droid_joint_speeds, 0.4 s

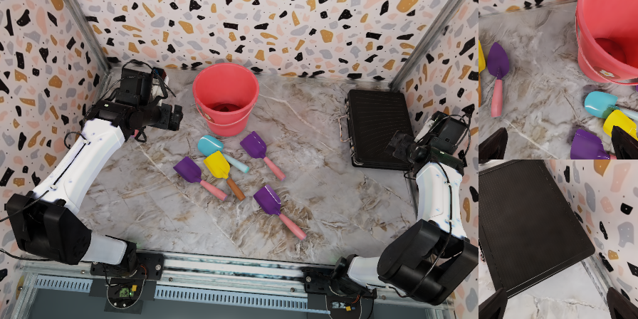R joints -25 84 65 -31 2 0, 355 -484 174, 58 -30 -76, -45 -89 0, 92. L joints -11 85 76 -43 0 0, 391 233 220, 63 -11 -77, -17 -99 0, 92. Camera -90 -10 891, 46 2 -89, 8 -100 2

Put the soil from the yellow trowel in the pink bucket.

[0.00, 0.00, 0.00, 0.00, 0.00, 0.00, 0.00, 0.00, 0.00, 0.01, 0.00, 0.00, 0.00, 0.00]
